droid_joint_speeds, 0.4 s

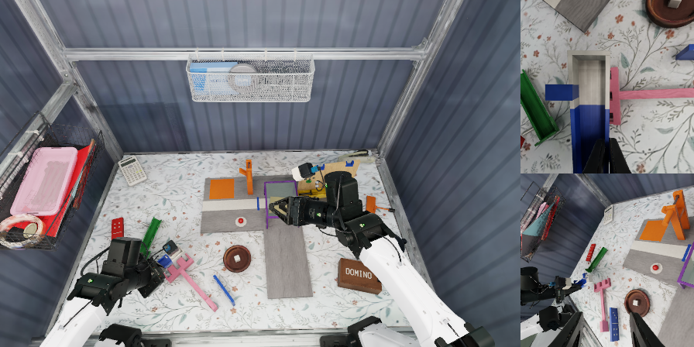R joints 21 67 61 -27 -35 25, 283 -94 300, 44 79 -42, 46 -61 -65, 41. L joints -11 45 31 -47 5 39, 194 245 111, 47 -21 -86, -71 -66 -23, 3. Camera -113 -45 925, 63 0 -78, -2 -100 -1

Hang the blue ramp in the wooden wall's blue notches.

[0.01, 0.02, 0.00, 0.00, 0.01, 0.00, 0.54, -0.39, 0.09, 0.18, 0.13, -0.10, -0.36, 1.00]
